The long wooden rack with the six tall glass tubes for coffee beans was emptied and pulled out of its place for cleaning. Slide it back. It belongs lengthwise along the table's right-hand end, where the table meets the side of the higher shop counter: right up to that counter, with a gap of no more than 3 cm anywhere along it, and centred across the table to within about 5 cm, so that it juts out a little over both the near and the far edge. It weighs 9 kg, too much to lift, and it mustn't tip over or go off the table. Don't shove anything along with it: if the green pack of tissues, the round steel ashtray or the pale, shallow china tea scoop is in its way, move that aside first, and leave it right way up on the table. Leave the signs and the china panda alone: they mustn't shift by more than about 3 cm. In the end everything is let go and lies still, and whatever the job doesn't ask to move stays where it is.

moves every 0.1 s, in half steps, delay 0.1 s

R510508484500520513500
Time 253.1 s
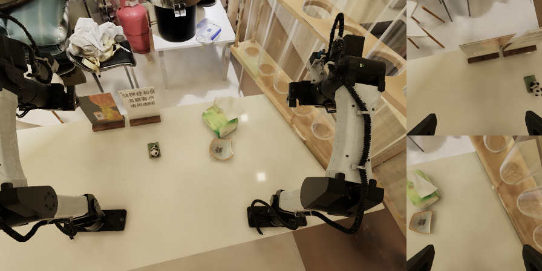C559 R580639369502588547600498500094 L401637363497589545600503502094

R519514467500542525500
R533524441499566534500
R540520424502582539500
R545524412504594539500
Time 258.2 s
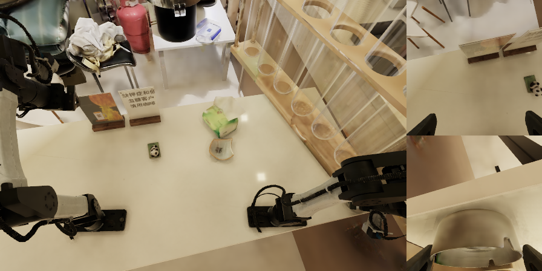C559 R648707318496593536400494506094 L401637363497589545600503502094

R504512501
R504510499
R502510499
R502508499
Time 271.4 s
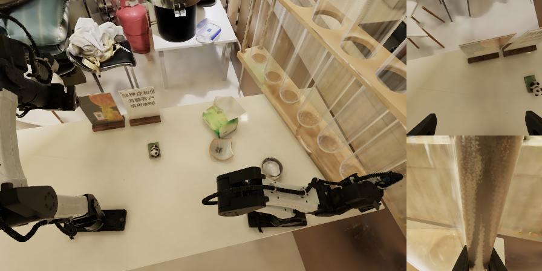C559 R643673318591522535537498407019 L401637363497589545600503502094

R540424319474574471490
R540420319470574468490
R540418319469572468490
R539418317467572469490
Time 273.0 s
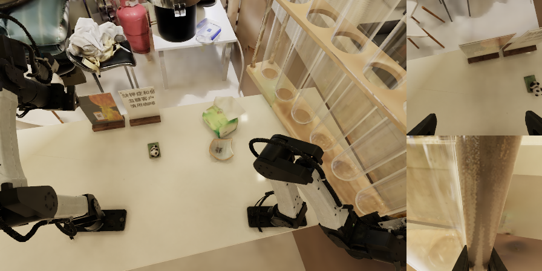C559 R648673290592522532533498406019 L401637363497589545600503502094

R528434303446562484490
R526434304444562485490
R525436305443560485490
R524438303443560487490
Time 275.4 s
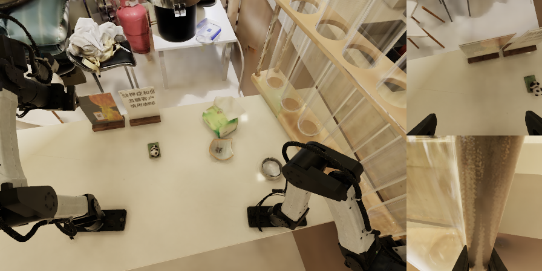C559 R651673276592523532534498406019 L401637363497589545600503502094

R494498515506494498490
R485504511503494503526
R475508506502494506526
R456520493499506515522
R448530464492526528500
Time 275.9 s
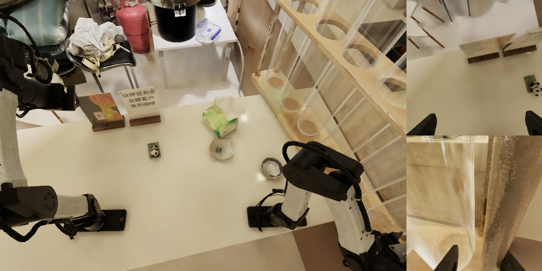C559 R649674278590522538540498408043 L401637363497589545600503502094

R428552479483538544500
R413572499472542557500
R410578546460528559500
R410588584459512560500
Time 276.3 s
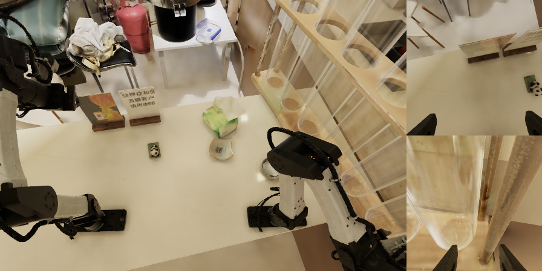C559 R639674279590533528532491406044 L401637363497589545600503502094

R415586612459490555500
R415580614458480552500
R413574602461474547500
R414570591461470540500
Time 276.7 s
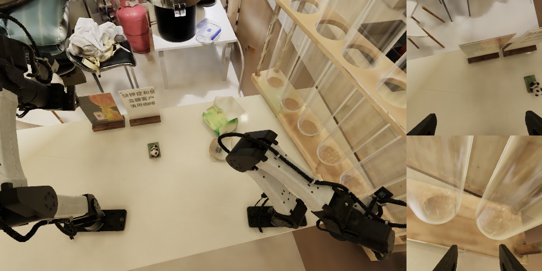C559 R628678302579550535552475419044 L401637363497589545600503502094

R421562581465466535500
R429554574466462530500
R442542567467464528500
R457528567468466523500
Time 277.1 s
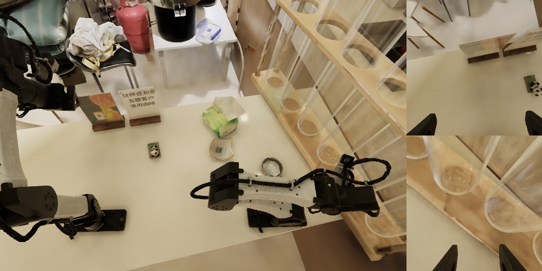C559 R612684325553564556583473452044 L401637363497589545600503502094

R472520568464470518500
R484516573460472513500
R493516587455476498500
R506512601456478483500
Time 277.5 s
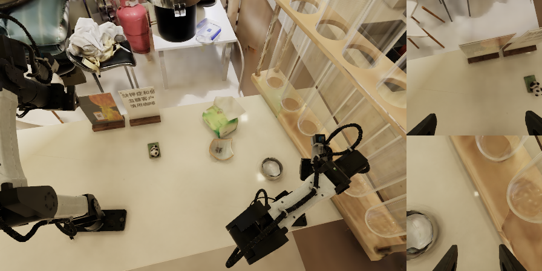C559 R597688341515579560599484496044 L401637363497589545600503502094

R511512616460484467500
R517514629464490455500
R517514642474496441500
R518512652482500432500
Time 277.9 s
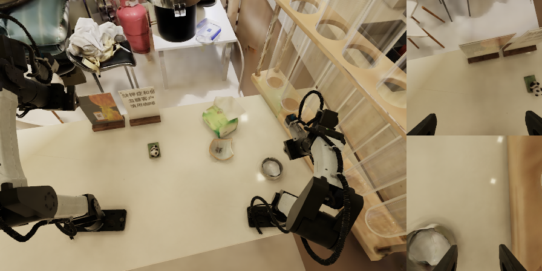C559 R586693358499592539593487534044 L401637363497589545600503502094

R516512659495506428500
R514512664503510425500
R511520654512514433500
R506524647516516440500
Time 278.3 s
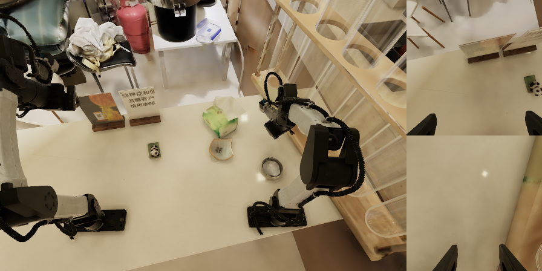C559 R578700381513594530580472553044 L401637363497589545600503502094

R516526615516520453500
R523526589515522462500
R537508555517524467500
R543492534518526471500
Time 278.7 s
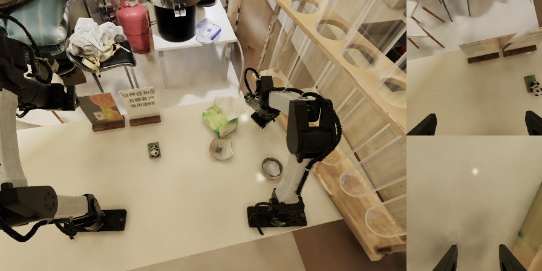C559 R573708396522593530573464558044 L401637363497589545600503502094

R544482524518526473500
R543480522519524475500
R541482522517524475500
R540482520517524475500
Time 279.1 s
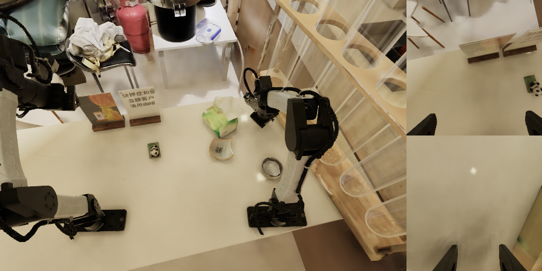C559 R573709398524592531573462557044 L401637363497589545600503502094

R539484517515522476500
R535486512512518477500
R533488506506516481500
R530492503503512484500
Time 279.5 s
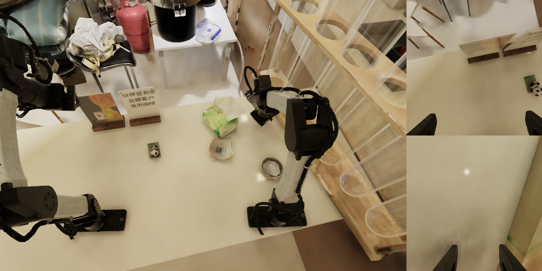C559 R575708400530589534575456550044 L401637363497589545600503502094

R523494501502508487500
R518496498501504489500
R512498498500502494500
R506500498
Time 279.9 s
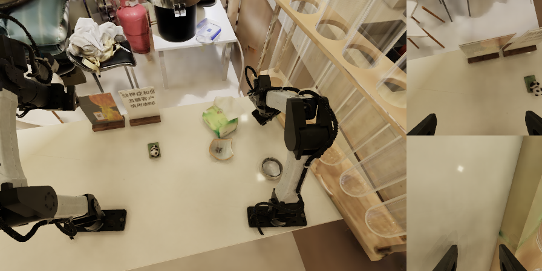C559 R578707400536587534574451546044 L401637363497589545600503502094

hold
hold
hold
hold
R518506511498498501460
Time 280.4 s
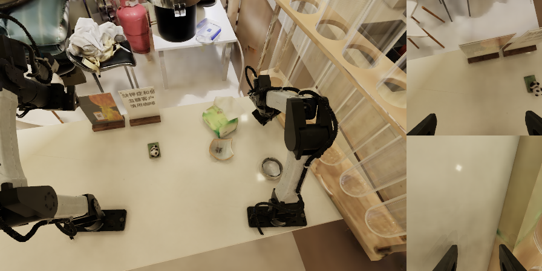C559 R578707400537586534574450545044 L401637363497589545600503502094

R537510524498496501460
R545510527498498501477
R547508529501500502500
R547494529505502496500
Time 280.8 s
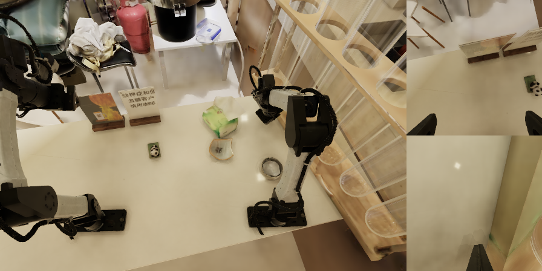C559 R584709403539586532574450545000 L401637363497589545600503502094

R550482532510502492500
R566470535514510485500
R588456538517518475500
R619444547524528469500
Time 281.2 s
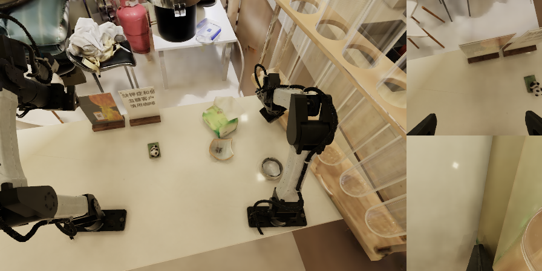C559 R587709404539586532574450544000 L401637363497589545600503502094

R650432554529536461500
R679424557534544457500
R705418559536552450500
R718412555536556448500
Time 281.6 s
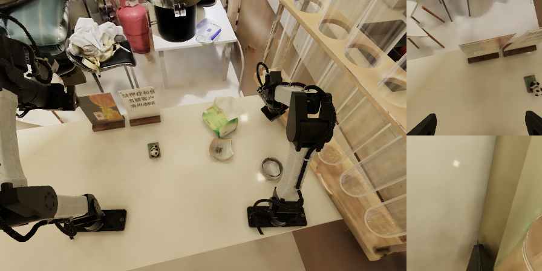C559 R590709407540587530576450543000 L401637363497589545600503502094

R723410545533558445500
R713412533529556446500
R700418521524552450500
R682426510519548454500
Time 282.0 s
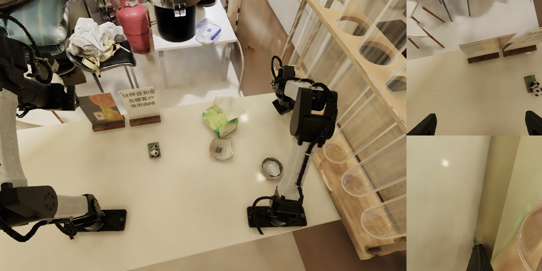C559 R605708414548583529578445530000 L401637363497589545600503502094

R666432500515544457500
R654436494512542460500
R646442488509540463500
R652442488510540461500
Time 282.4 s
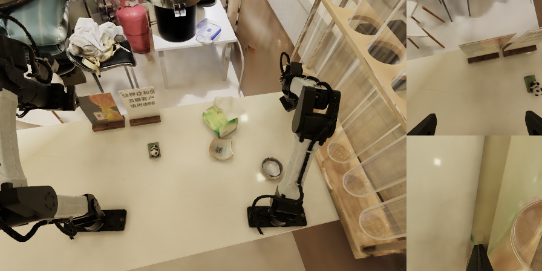C559 R612706416552581526578442524000 L401637363497589545600503502094

R656442489514540460500
R620460494512530471500
R584478500510520484500
R545496502505510496500
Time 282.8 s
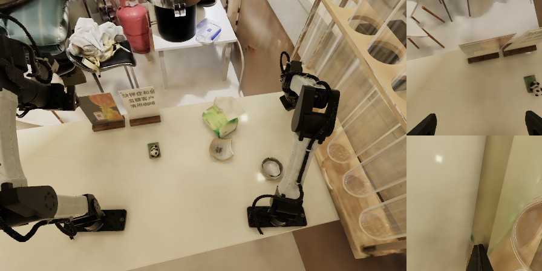C559 R612706416551582524579444525000 L401637363497589545600503502094

R508512504501500508500
R477512501498498513500
R448510496497494516500
R452508495496496514500
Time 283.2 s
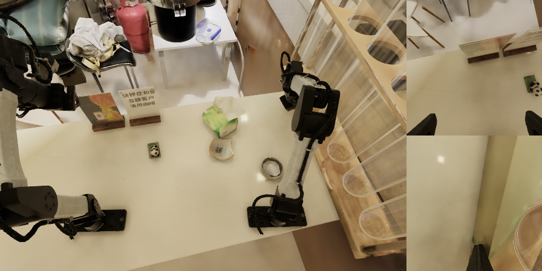C559 R612707417550583524580445524000 L401637363497589545600503502094

R461506492496496512500
R472504490495498510500
R482504489497498509500
R484504490497498509500
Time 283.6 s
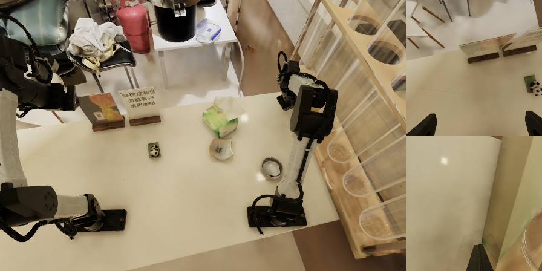C559 R608708417548584524581447525000 L401637363497589545600503502094

R484504490497498509500
R486502490496498508500
R491500492
R494498496
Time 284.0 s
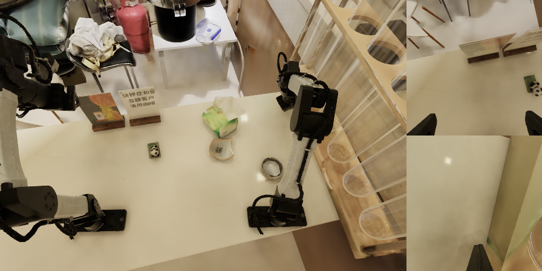C559 R607709416545586523582450526000 L401637363497589545600503502094

R497496497
R498494501
R500494500
R500494500
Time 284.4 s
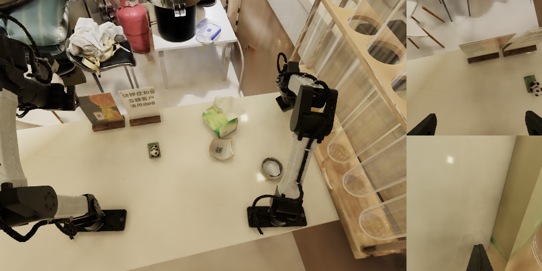C559 R606709416544587523583451527000 L401637363497589545600503502094

R501494502
R501494502
R501494502
R501494502
R501494502
R500494500
R503486472506500498500
R507478443510498497500
R513470399508498498500
R523464385510498497500
R532470372510496499500
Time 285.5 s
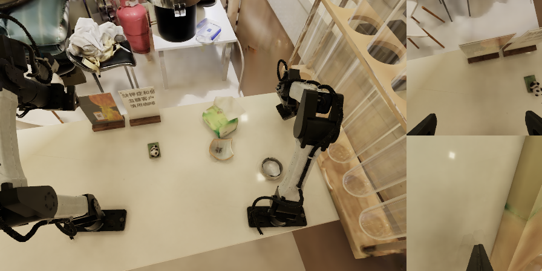C559 R605707401543588521583452528000 L401637363497589545600503502094

R537480362506496500500
R532490361504494501500
R528496360504492499500
R522502362504488499500
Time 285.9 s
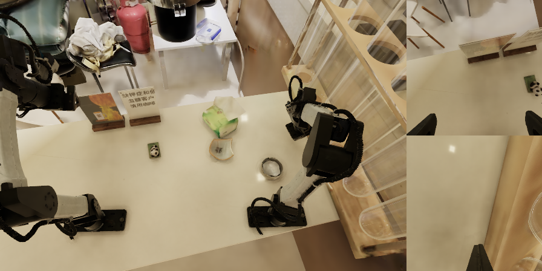C559 R609703374543588521584452527000 L401637363497589545600503502094

R520508361502486499500
R526512380505486496500
R532516397509486495500
R542524428505494496500
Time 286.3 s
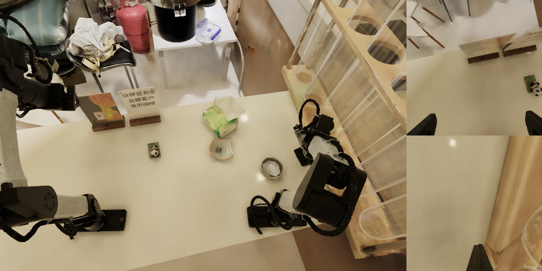C559 R612704348543587523584452526000 L401637363497589545600503502094

R548528448502500499500
R560508491506500492500
R568488516509498482500
R574466535514500472500
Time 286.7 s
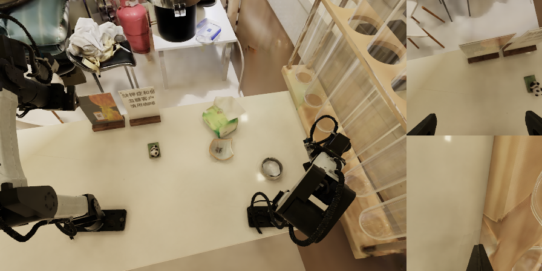C559 R620706338546586522584449521000 L401637363497589545600503502094

R583446540517504463500
R599428539520506458500
R624406544525510448500
R650388548528508438500
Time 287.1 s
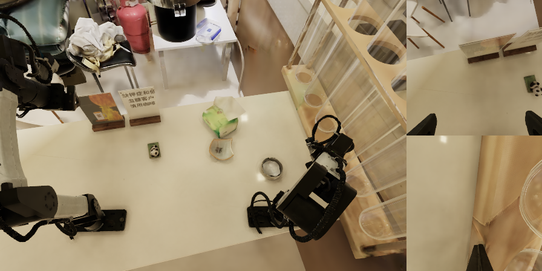C559 R622706339548585524582448522000 L401637363497589545600503502094

R677366552531510429500
R694350554533508420500
R708332556535508413500
R706328559534508411500
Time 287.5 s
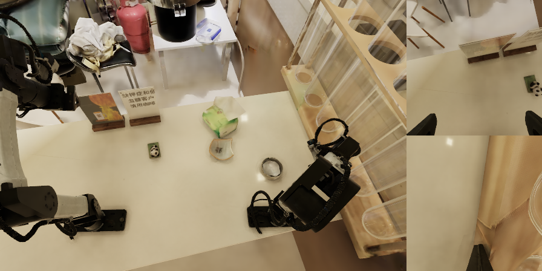C559 R624708339543586526583451526000 L401637363497589545600503502094

R700326559534508411500
R686328559535510413500
R671332560536512417500
R629376553528506436500
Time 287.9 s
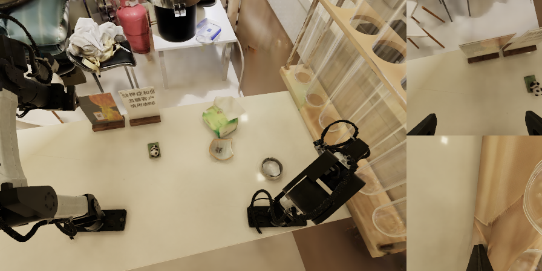C559 R630706339546585527581448527000 L401637363497589545600503502094

R595418547519502456500
R559454533511496475500
R521490520505492496500
R491496511501492504500
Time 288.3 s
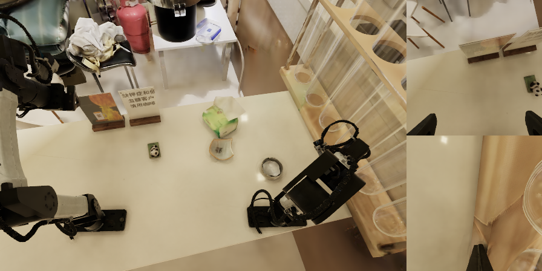C559 R631706339546585527580447528000 L401637363497589545600503502094

R461504502499492511500
R465502501499492509500
R473504500499494509500
R484512497499498509500
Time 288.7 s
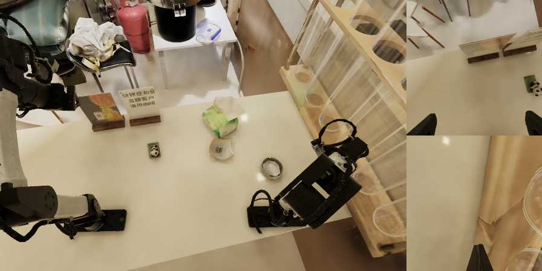C559 R628705339545585528579448531000 L401637363497589545600503502094

R489516497499498509500
R491514499500498506500
R492512501
R494512500
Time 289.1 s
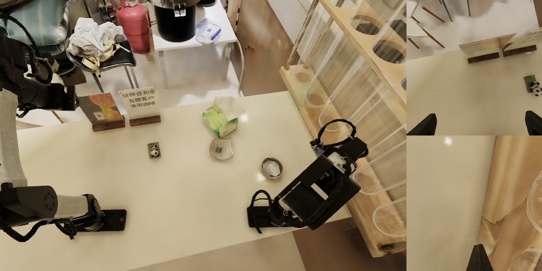C559 R627705339543586528580449532000 L401637363497589545600503502094

R496510499
R497508499
R499506498
hold
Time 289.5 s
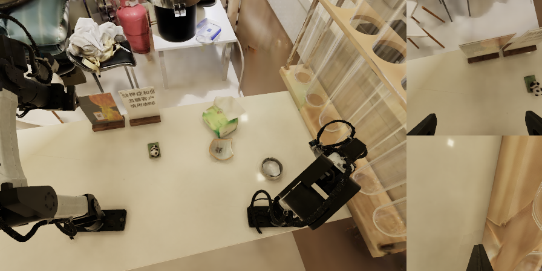C559 R626706339542586528581451532000 L401637363497589545600503502094

hold
hold
hold
R462490481492506507540
R424482460484510516540
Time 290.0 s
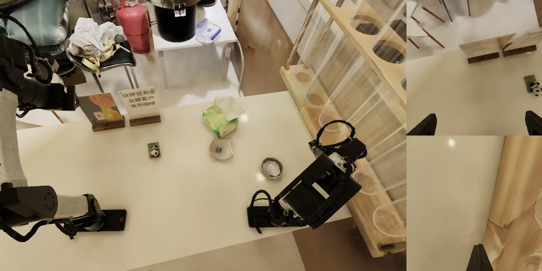C559 R625707338541587528581452532008 L401637363497589545600503502094

R409450458487510511540
R414422461490508503532
R436408466493508498523
R456400474496508495508
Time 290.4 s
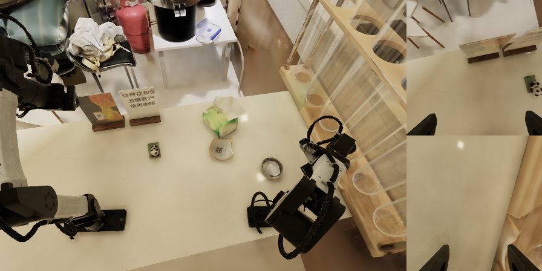C559 R612700336536589527583456535066 L401637363497589545600503502094

R477410480499508492500
R485422486503504491500
R495446485501506491500
R500464487500506494500
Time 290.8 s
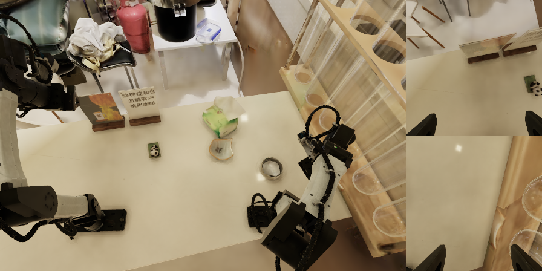C559 R607688336538588529582454534070 L401637363497589545600503502094

R505474490500506494500
R508476493499504492500
R510474497501504491500
R510474497501504491500
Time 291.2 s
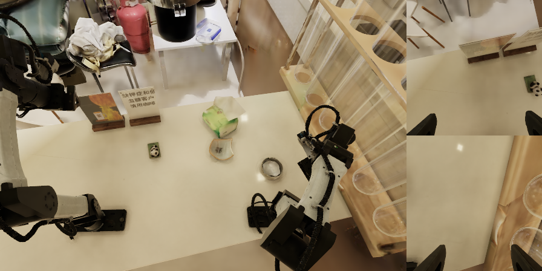C559 R606687335537588528582455534070 L401637363497589545600503502094

R510476499503504491500
R506484498502502493500
R504492499
hold
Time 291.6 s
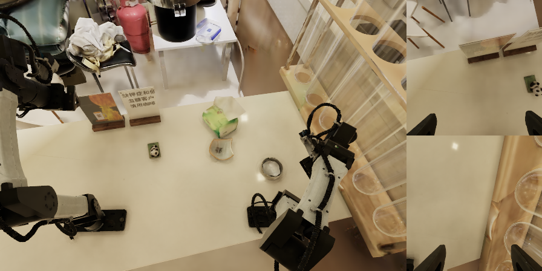C559 R608684335541587528581451532070 L401637363497589545600503502094

hold
hold
hold
hold
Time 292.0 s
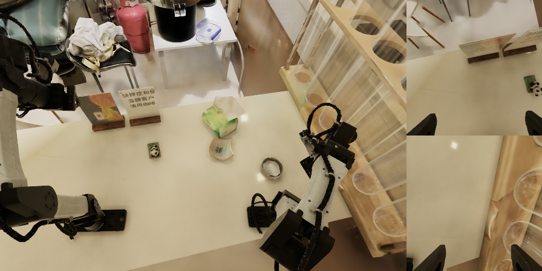C559 R608684335542587528581451532070 L401637363497589545600503502094

hold
hold
hold
hold
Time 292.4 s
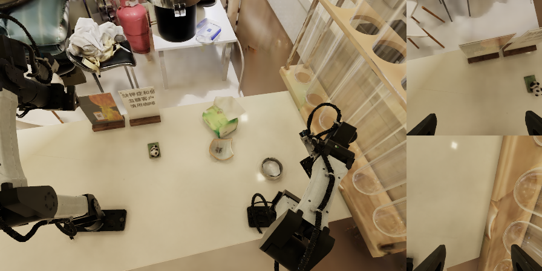C559 R608684335542587528581451532070 L401637363497589545600503502094

hold
hold
hold
hold
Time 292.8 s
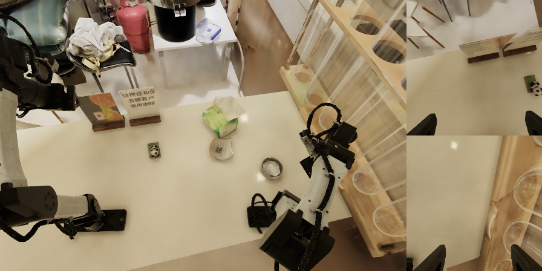C559 R608684335542587528581451532070 L401637363497589545600503502094

hold
hold
hold
hold
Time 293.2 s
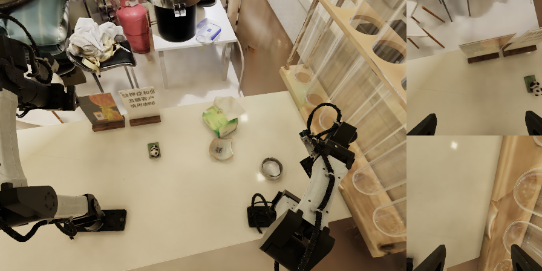C559 R608684335542587528581451532070 L401637363497589545600503502094

done
